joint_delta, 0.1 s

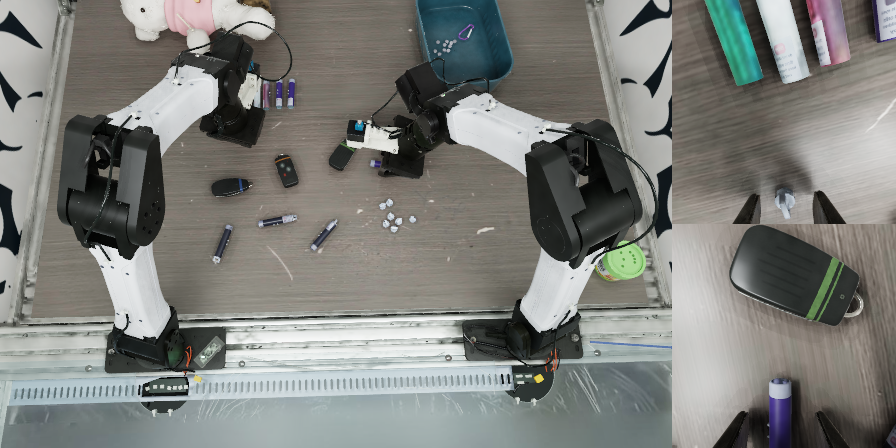R joints 26 112 71 -36 -18 -52, 333 -89 15, 5 37 -93, 98 -19 -2, 40. L joints -18 118 84 -48 0 0, 393 183 20, 12 -4 -99, -30 -95 0, 34. Camera -44 26 861, 29 -2 -96, -3 -100 1

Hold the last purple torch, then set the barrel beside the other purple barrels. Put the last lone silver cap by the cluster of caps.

R500500500500500500501 L501518494503500500501
